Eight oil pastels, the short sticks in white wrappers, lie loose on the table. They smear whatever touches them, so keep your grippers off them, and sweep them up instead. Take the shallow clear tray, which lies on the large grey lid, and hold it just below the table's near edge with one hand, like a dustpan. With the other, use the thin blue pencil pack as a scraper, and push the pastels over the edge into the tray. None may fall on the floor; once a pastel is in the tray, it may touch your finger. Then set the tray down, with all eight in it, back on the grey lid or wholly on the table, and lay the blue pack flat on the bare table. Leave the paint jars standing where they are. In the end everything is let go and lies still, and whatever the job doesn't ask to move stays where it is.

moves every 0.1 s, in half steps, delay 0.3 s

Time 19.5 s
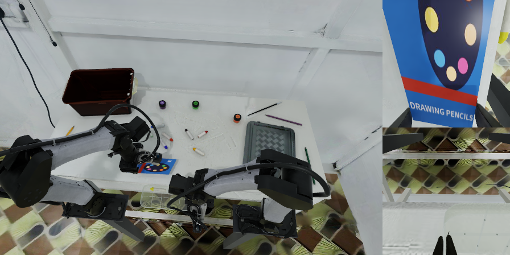C557 R506717307501599511400500508002 L444704338507600503493503400063

R501498508
R501498508
R501498508 L495500508500496500500
R501498508 L491500517502490500500
R501498508 L485498535506480501500
R501498508 L478498550510470503500
R501498508 L474498568514460505500
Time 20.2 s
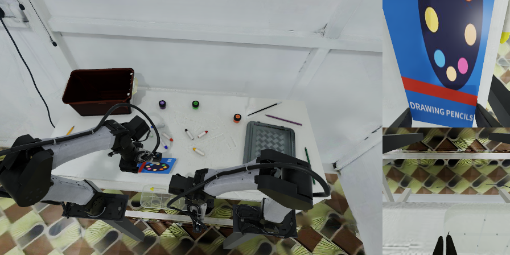C557 R506717307501599511400500508002 L444704339507600502494503400063

R501498508 L468498575515454509500
R501498508 L464496577515450509500
R501498508 L461496580517450511500
R501498508 L461496580517448511500
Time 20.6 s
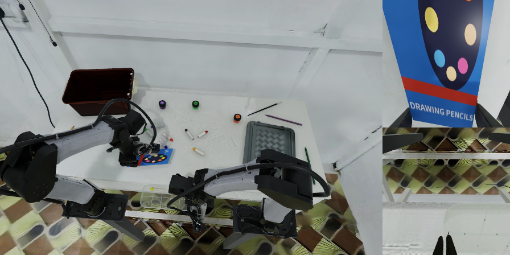C557 R506717307501599511400500508002 L441704346506600507509506401063

R501498508 L460496578517448511500
R501498508 L458496578517448511500
R501498508 L458494578517446511500
R501498508 L459496580517448511500
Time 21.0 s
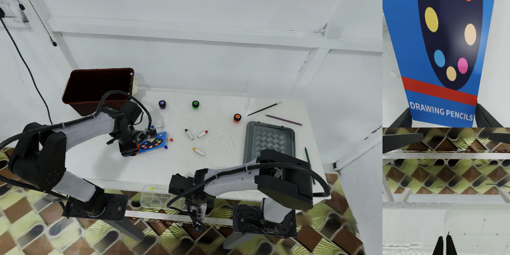C557 R506717307501599511400500508002 L436703359500599514532513406063

R501498508 L459498580517448511500
R501498508 L468498553513462509500
R501498508 L472500549509472507500
R501498508 L476502548504480506500
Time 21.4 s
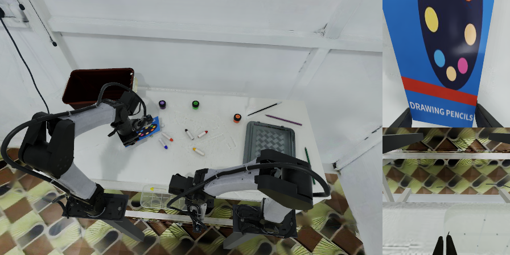C557 R506717307501599511400500509002 L431703371493598519553520418063

R501498508 L476504550504482506500
R501498508 L479506540502488506500
R501498508 L483506534500492504500
R501498508 L486504523500494504500
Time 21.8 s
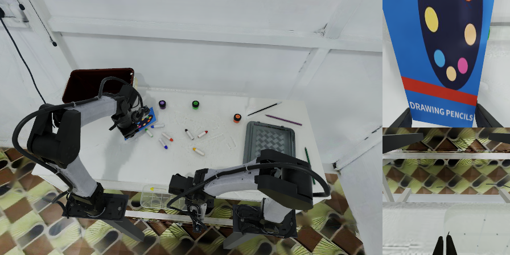C557 R506717307501599511400500509002 L428703379489597520563523426063

R501498508 L487504509500496504500
R501498508 L488502499501498506500
R501498508 L483502493503498508500
R501498508 L481502490503498508500
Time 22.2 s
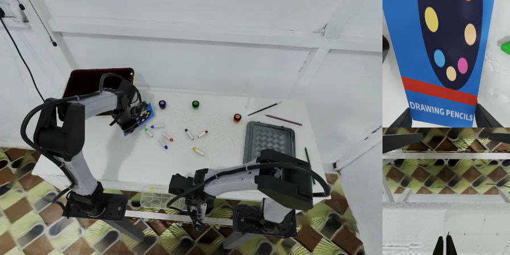C557 R506717307501599511400500509002 L426704384488597520566523428063

R501498508 L477502486503498510500
R501498508 L479502484501498510500
R501498508 L478502482501500510500
R501498508 L478500482503500510500
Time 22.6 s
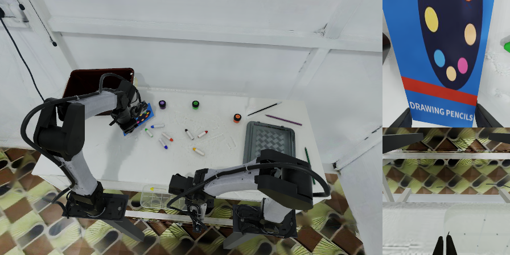C557 R506717307501599511400500509002 L425704384487597520566523429063

R501498508 L478500482503500508500
R501498508 L483498485503498508500
R501498508 L485496489504498506500
R501498508 L487498489502498506500
